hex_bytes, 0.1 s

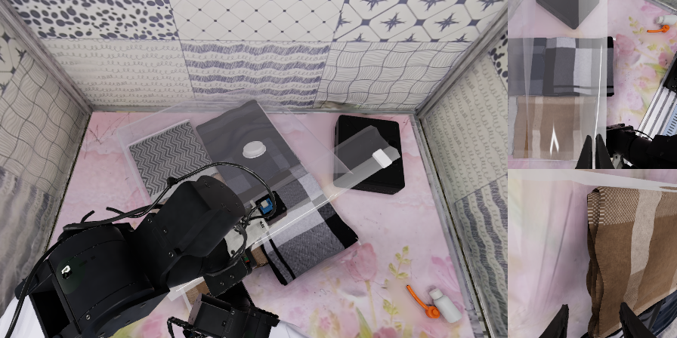R -53 715 30, -22 89 40, -44 -46 77, 48. L -11 447 89, 48 83 27, 50 0 -87, 3. Camera 766, 0 90 44, 100 0 0

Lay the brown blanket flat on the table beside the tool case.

8028017FA8008008007C4800800800800800800FFF
